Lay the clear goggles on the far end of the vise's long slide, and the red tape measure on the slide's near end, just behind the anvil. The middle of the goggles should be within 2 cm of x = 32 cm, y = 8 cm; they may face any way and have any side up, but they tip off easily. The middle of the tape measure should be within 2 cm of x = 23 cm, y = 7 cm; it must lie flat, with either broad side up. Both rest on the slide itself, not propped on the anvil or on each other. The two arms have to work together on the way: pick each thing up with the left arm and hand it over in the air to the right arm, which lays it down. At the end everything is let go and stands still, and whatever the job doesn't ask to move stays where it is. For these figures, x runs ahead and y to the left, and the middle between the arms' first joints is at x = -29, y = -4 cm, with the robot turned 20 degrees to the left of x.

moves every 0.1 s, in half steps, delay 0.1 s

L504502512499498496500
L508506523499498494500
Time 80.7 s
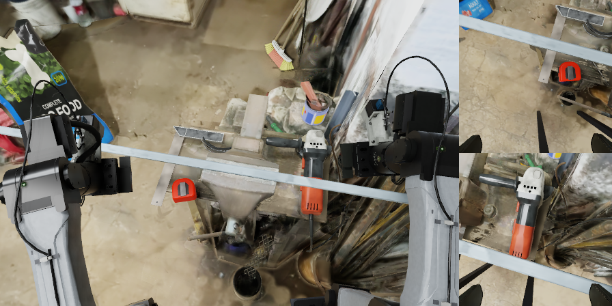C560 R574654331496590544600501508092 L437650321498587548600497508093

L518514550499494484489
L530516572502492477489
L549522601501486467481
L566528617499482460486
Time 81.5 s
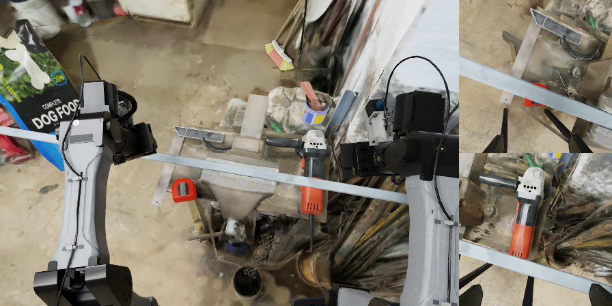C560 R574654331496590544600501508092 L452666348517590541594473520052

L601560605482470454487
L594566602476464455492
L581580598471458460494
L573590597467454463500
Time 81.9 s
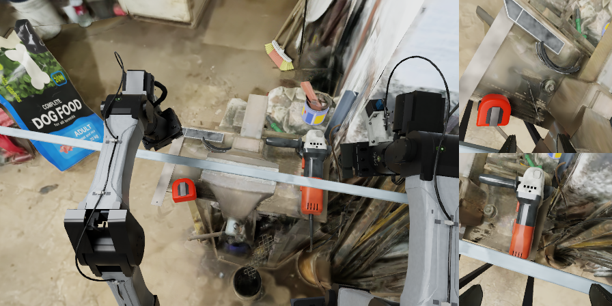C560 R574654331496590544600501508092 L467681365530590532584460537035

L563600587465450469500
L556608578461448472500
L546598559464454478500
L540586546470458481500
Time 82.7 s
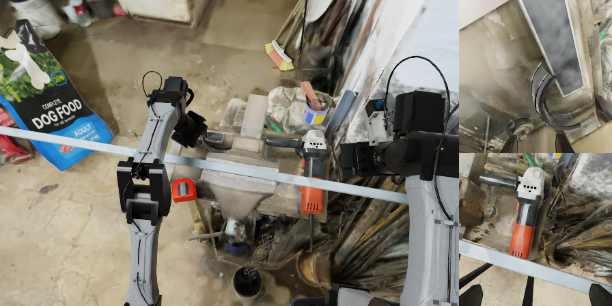C560 R574654331496590544600501508092 L479713382536592513554468578034

L512492512501496494500
L512494508
L510496509
L510498509
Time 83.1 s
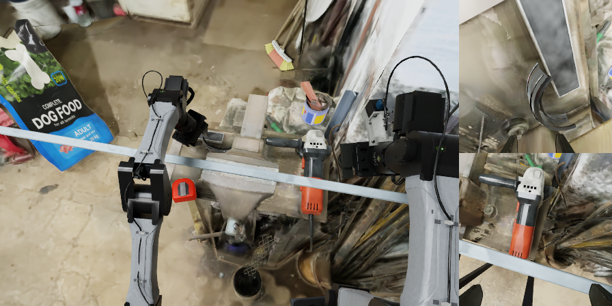C560 R574654331496590544600501508092 L480712383537592514551467579034

L507500505
L507498503
L504498501
hold
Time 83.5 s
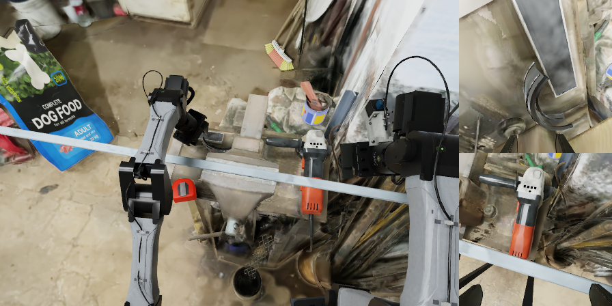C560 R574654331496590544600501508092 L480712383538591514551467580034

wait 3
L502510500498498502500
L506520499
L510542496492496503500
L513562494488494504500
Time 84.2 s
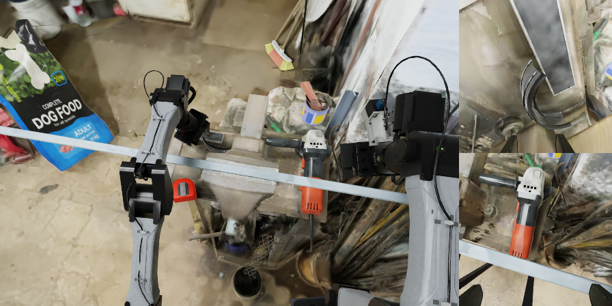C560 R574654331496590544600501508092 L482712384539591514550466580034

L513576492487492504500
L511576492487494504500
L507566493487494506500
L505558495491496506500
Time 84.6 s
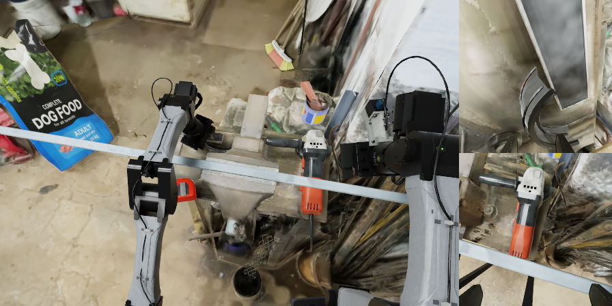C560 R574654331496590544600501508092 L485722383538592509548472583034

L502540502495496505500
L501522506
L497510507
L495504507
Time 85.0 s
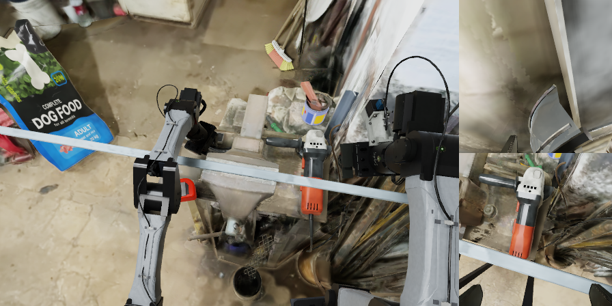C560 R574654331496590544600501508092 L487728382538592506548475584034

L493502507503500506494
L493502507503500506494
L493502507503500506488
L494504503503500504488
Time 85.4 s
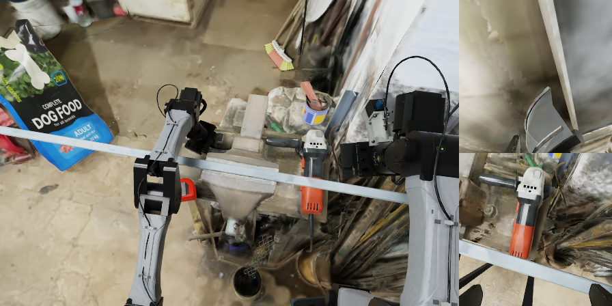C560 R574654331496590544600501508092 L487728383537593507548475584026

L496504501500500502488
L498504498500500502490
L497504496498500500490
L499504496498500500494
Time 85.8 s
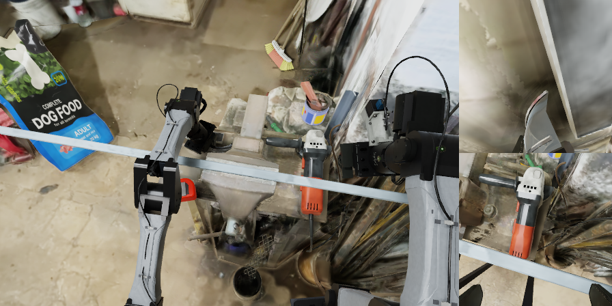C560 R574654331496590544600501508092 L486728383536593508548474584019

L499502496500500500494
L499502496498500500494
L499504496498500500504
L499502496
L499502496
L499504496
L499504496
R496500503502496500500 L495500497
R491500506502490498500 L491498497
R480498511505478495495 L484482499
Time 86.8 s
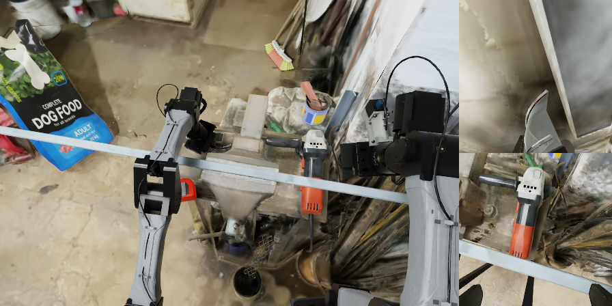C560 R574654331496590544600501508092 L486728383537593508548474584019

R468498517507468495495 L476466504502500500500
R454496526513454492493 L478428512512502498500
R440496528514442489495 L477388530524504496500
R428496530516432487492 L482340539537508494500
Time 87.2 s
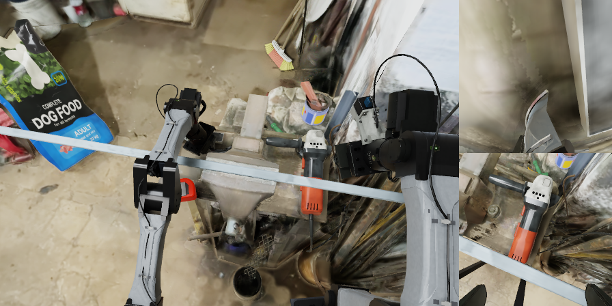C560 R570653334492588547597496524084 L485727380535593503549479585019

R420496530518424487494 L492300552553512491500
R415496526522422484491 L503276542561518490500
R412494521524420484494 L510258533565522489500
R411492515524420484491 L518260511565526489500
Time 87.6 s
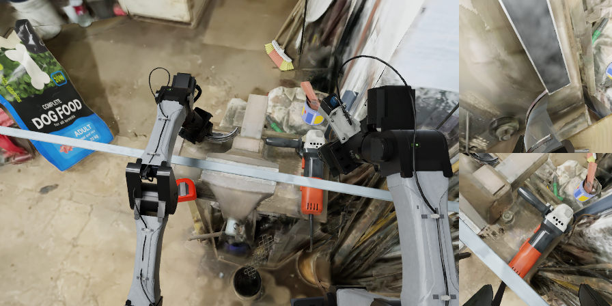C560 R558652339481584552581484556073 L484708385537591516553465577019

R411492513526420484494 L527272493563530491500
R408492509528420483491 L538300461556534495500
R408492505530420485494 L544330436550538496500
R407492499532420485491 L552362408544542499500
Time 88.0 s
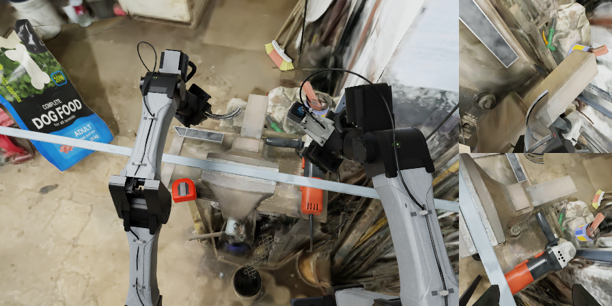C560 R543650342466578553547465581061 L487677382542583536561444556019

R406492495532422485494 L554376396545544501500
R409492491532426485492 L544392389543542501500
R413492488532430487495 L537402393543540501500
R427492486529440489494 L526422413536532498500
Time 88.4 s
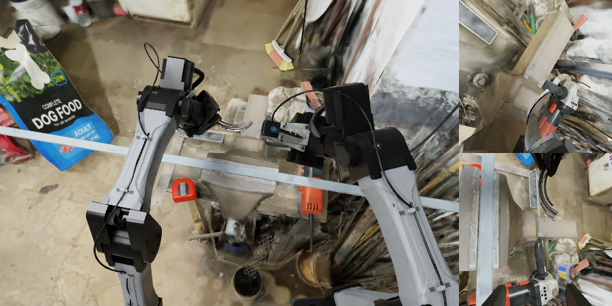C560 R531649342455573551516450585051 L494667368548578541570438535019

R437494486525448492500 L518436436530524497500
R453496487517460495500 L512452464520516497500
R462500490512470498500 L509460480514512498500
R474500492506480501500 L509460490513510496500
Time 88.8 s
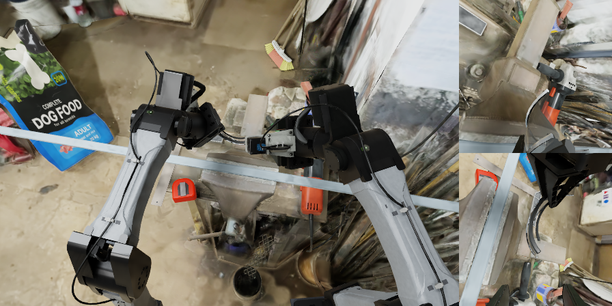C560 R523647341446569548492439579047 L496663359551575543574437523019

R481500493502486502500 L509460490513508496500
R485500494500490502500 L509460490511508494500
R485500496501492504500 L509458492511506494500
R487498496501494504500 L507458493511506494500
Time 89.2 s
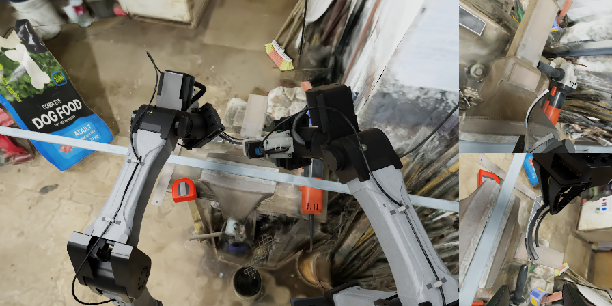C560 R522648341445569547489438578047 L496662358552574543574436521019

R487498494499494504500 L505464495510504496500
R489500496 L504474499508502497500
R493500497 L503484504
L501490506
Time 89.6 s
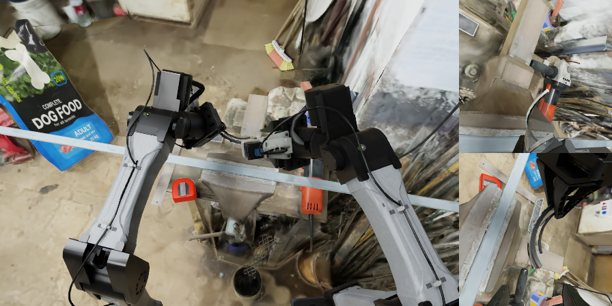C560 R520647340443568546488438577047 L497659357554572544574435517019

L501492504
L501494504
hold
hold
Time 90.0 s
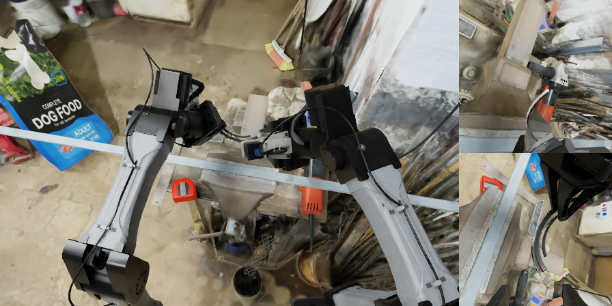C560 R520647340443568545488438578047 L497657357554571545573434516019

L500504500
L498504500
L498504500
L498504500
L498504500
L498504500
L500504500
R495506507500498500500 L500504500
R492510513498496502500 L498504500
R482524527495492505500 L498504500
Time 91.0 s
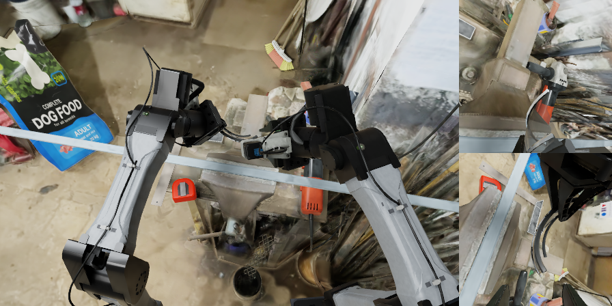C560 R520648341442568545488438577047 L497657357554571545573434516019

R473534535491488506500 L500504500
R469540535491490506500 L500504500
R469536532495492505500 L500504500
R471524521499496504500
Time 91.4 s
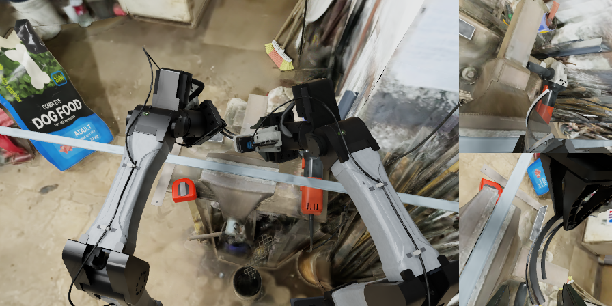C560 R515655348439568540485441579047 L497657357554571545573434516019

R470524513 L500504500
R477522508
R487520506
R496512503
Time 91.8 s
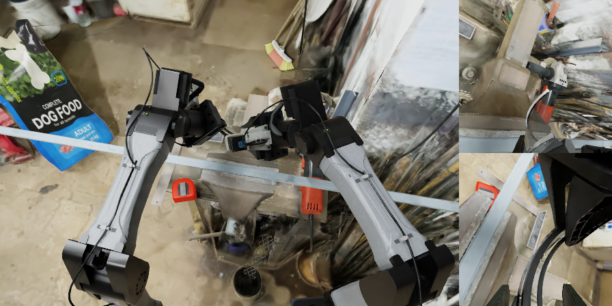C560 R510658350437568538483440578047 L497657357554571545573434516019

R498504502
R500502502496504501494
R500500502498504500494
R503500504498504500488
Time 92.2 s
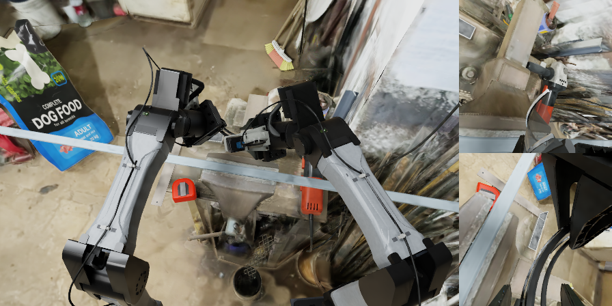C560 R510659350437568538483441579042 L497657357554571545573434516019

R503500504498504500488
R503500504498504500488
R503498504500502500488
R502498502500502500488
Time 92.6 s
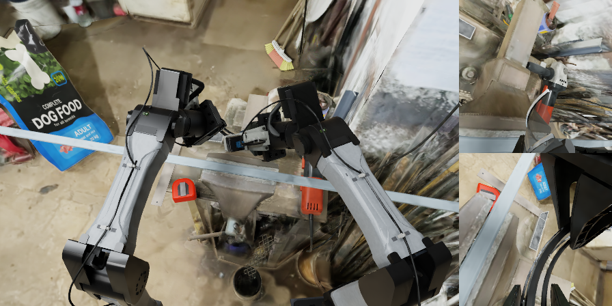C560 R510659350437568538484441580022 L497657358554571546573434516019

R502496502500502500488
R502498502502500500489 L500504498
R502498502502500500490
R502496502502500500490
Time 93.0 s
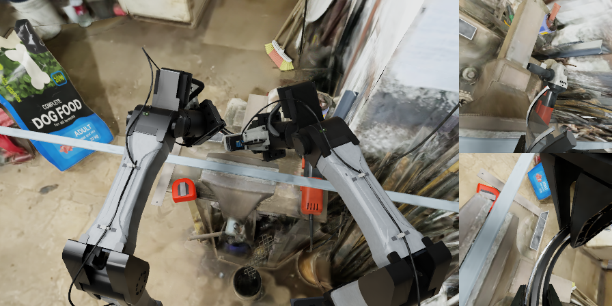C560 R510659350437568538485442580017 L497657358554571546573434518017

R502498502502500500494
R502498502502500500494
R502498502502500500494
R502496502502500500504
